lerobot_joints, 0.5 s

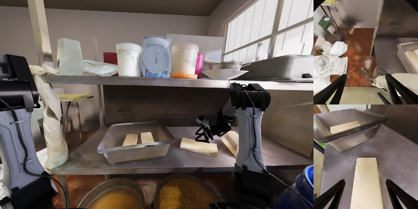R joints -22 113 72 -46 -58 -86, 383 -306 94, 34 78 -52, 91 -41 -2, 92. L joints 64 91 95 -60 49 48, 273 589 312, 83 0 -56, 1 -100 1, 92. Camera -249 -4 424, 98 -5 -19, -5 -100 2
{"right_j1.pos": -22.0, "right_j2.pos": 112.6, "right_j3.pos": 71.7, "right_j4.pos": -46.3, "right_j5.pos": -58.2, "right_j6.pos": -86.0, "right_grip.pos": 100, "left_j1.pos": 64.0, "left_j2.pos": 90.8, "left_j3.pos": 95.1, "left_j4.pos": -60.2, "left_j5.pos": 48.8, "left_j6.pos": 48.0, "left_grip.pos": 100}

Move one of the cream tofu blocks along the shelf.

{"right_j1.pos": -19.6, "right_j2.pos": 113.9, "right_j3.pos": 69.4, "right_j4.pos": -40.4, "right_j5.pos": -44.5, "right_j6.pos": -82.8, "right_grip.pos": 100, "left_j1.pos": 64.0, "left_j2.pos": 90.8, "left_j3.pos": 95.1, "left_j4.pos": -60.2, "left_j5.pos": 48.8, "left_j6.pos": 48.0, "left_grip.pos": 100}
